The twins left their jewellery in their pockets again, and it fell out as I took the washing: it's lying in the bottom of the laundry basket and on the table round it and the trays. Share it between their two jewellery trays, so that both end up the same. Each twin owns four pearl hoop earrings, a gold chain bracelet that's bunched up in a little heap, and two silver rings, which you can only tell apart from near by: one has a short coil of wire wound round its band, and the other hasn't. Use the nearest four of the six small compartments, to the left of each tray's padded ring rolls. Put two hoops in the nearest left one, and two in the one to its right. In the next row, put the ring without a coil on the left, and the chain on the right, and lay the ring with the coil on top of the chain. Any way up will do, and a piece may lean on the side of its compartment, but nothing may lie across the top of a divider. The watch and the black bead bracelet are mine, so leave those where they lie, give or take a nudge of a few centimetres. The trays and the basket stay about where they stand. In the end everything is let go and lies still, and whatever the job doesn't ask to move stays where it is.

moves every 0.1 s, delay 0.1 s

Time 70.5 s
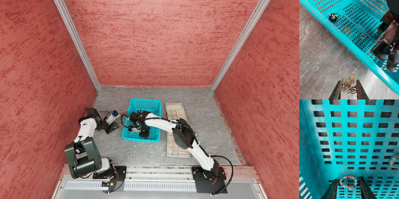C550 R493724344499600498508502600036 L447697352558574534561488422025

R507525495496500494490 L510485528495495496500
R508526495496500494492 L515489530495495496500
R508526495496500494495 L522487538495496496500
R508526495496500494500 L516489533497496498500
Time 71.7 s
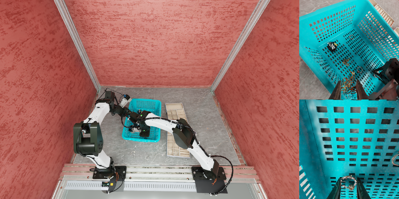C550 R494722343500600497507503600026 L469691374564572526564468431025

R509443497505500510500 L526496525502491501500
R512449495505502509500 L529493519503489503500
R516451493504503509500 L536491516504487504500
R510458497504503509500 L529490513504490503500
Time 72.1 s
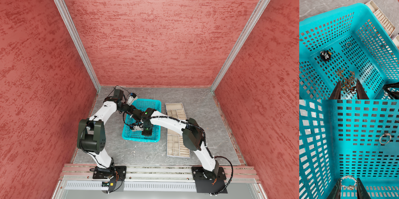C550 R497709341494600500506500600026 L480692378562574526568466435025

R511457495505503509500 L527490516505487503500
R514458492505503509500 L527491520505485504500
R518457488505503510500 L535490522506485504500
R513459491505503510500 L532489521506488503500
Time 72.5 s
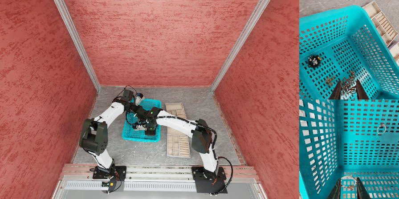C550 R502701338490599502506498600026 L492692377556577529574467442025

R513461490505503511500 L531490524506486503500
R515466488505503511500 L532493524505485504500
R520469483505503510500 L538496522504484505500
R514472488505502510500 L531495519504487504500
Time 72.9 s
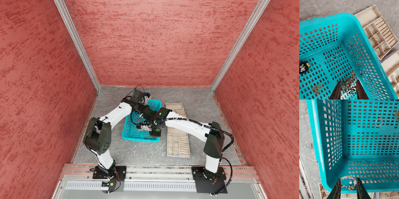C550 R508693334484599505508496600026 L503691378550580533580471448025

R512476489505502511500 L530495518504486504500
R514484488505502511500 L530496518504486504500
R520490484505502510500 L537496518504485504500
R513487488505502510500 L530498514503488503500
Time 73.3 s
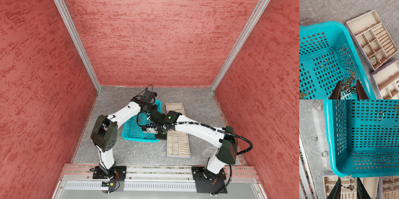C550 R515691329479598508508494599026 L515691379545582537585474454025

R510488490505502512500 L529503512503488503500
R510494490505503512500 L529507513502487503500
R516501487505503511500 L536510515503486504500
R510497491505503511500 L530509513503489503500
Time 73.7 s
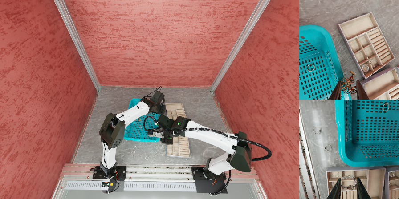C550 R522693323475596510509493599026 L527693379540583539589476461025

R506498493505502512500 L528514510502489503500
R505503494505502512500 L525518511502488502500
R509510491505502511500 L530522514503488502500
R505505494505502510500 L523519513503489502500
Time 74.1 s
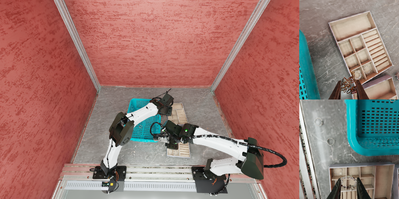C550 R529698319471595511510491599026 L537698379535585540592477467025

R501504497505502511500 L525521510503491502500
R499506499505503512500 L526522510503491501500
R502511497505503512500 L528524512504490501500
R500507498504502511500 L524523511504491501500
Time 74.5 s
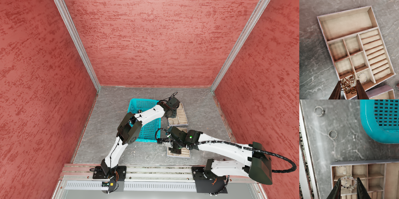C550 R533705316468594513511490599026 L545706379531586540594478473025

R496505500504502510500 L520520510504492501500
R493503503504502510500 L516513512504493500500
R494504502504502509500 L515507514505494500500
R495502502504502508500 L513506513505494500500
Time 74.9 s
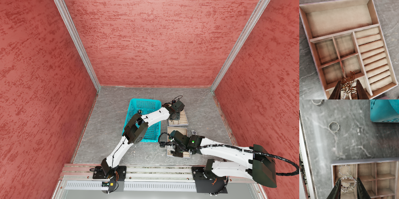C550 R536712314466593514512490599026 L552713379529587540595479477025

R493499503504502508500 L511507511505495500500
R492497504504502508500 L509508509504496501500
R492497505503502507500 L507506509504496501500
R492497505503502506500 L505503510505497500500
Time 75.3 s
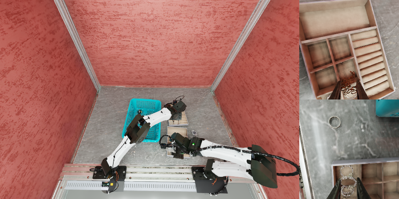C550 R537716313465593514512489599026 L555714379529587541595478479025

R493497505503502506500 L503502510505497500500
R493499505502502505500 L503501510506498500500
R494498504502502504500 L503501510506498500500
R494495505502502504500 L503501510506498500500
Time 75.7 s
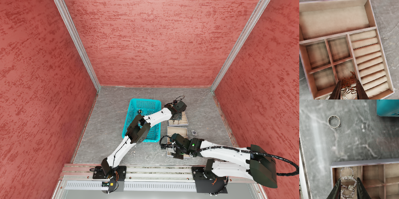C550 R537717313464592515512489599026 L555714380529586541595478480025

R494494504502502504500 L502502508505498500500
R494494504502502504500 L502504506503498500500
R494493504502502504500 L501505503
R494493504502502504500 L500505501
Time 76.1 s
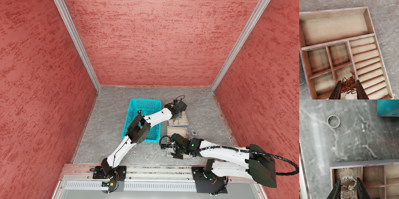C550 R537717313464592515512489599026 L556714382528584546596478481025

R495494504502502504500
R496495503502501503500
R498495502502501502500
R499497501
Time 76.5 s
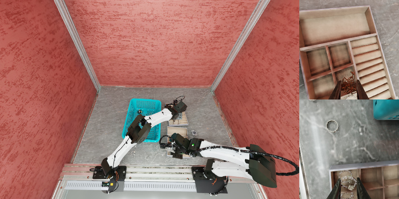C550 R535716314462591516514488598026 L556715382528584546596479481025

hold
hold
hold
hold
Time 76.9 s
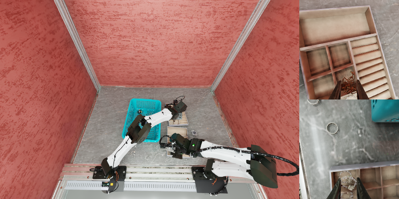C550 R535716314461590517514488598026 L556715382528584546596479481025

hold
R502505499498500498500 L500501499
R503509498497500497500 L500504499499501501500
R504512497496500495500 L500506499
R505515497496500494500 L499507499
R505513498496500495514 L499508499499500501514
